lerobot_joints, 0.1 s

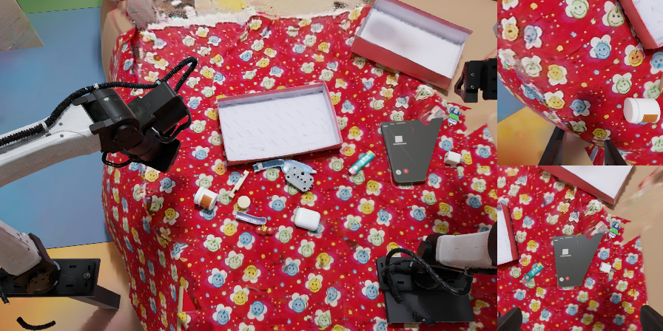R joints -13 78 101 -86 -5 -11, 276 -455 309, 46 -1 -89, 0 -100 1, 94. L joints -54 93 79 -63 -9 -28, 221 153 151, 25 -9 -96, -42 -91 -3, 34. Camera -152 -13 894, 43 -2 -90, -1 -100 1
{"right_j1.pos": -12.7, "right_j2.pos": 78.4, "right_j3.pos": 101.4, "right_j4.pos": -86.0, "right_j5.pos": -5.5, "right_j6.pos": -11.3, "right_grip.pos": 100, "left_j1.pos": -53.5, "left_j2.pos": 92.7, "left_j3.pos": 78.6, "left_j4.pos": -63.0, "left_j5.pos": -8.8, "left_j6.pos": -27.9, "left_grip.pos": 36}

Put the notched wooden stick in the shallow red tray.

{"right_j1.pos": -12.7, "right_j2.pos": 78.4, "right_j3.pos": 101.4, "right_j4.pos": -86.0, "right_j5.pos": -5.5, "right_j6.pos": -11.3, "right_grip.pos": 100, "left_j1.pos": -60.0, "left_j2.pos": 105.2, "left_j3.pos": 87.4, "left_j4.pos": -57.9, "left_j5.pos": -9.7, "left_j6.pos": -31.9, "left_grip.pos": 36}
